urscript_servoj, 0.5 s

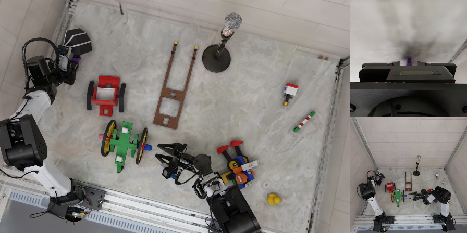R joints 40 116 30 71 -41 -44, 235 43 74, 12 97 -19, -83 -1 -55, 42. L joints 27 123 70 4 23 24, 487 470 18, 71 -11 -69, 13 99 -2, 28. Camera 236 -15 1139, 13 3 -99, 24 -97 0
servoj([0.7046, 2.0174, 0.5158, 1.2445, -0.7210, -0.7689]) # right
rq_move(137) # right
servoj([0.4688, 2.1386, 1.2184, 0.0620, 0.4096, 0.4174]) # left
rq_move(175) # left

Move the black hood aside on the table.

rq_move(138) # right
servoj([0.4690, 2.1416, 1.2253, 0.0601, 0.4149, 0.4219]) # left
rq_move(255) # left
